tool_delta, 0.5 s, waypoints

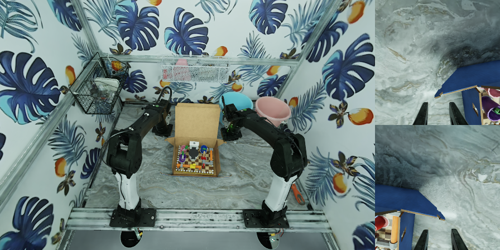R 249 731 514, -3 99 17, 99 0 14, 28. L -106 727 532, 7 98 19, 98 -3 -21, 25. Camera 854, 2 76 64, 100 -3 0

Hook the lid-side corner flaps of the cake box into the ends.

R496502529500502501501 L488498532503501498501
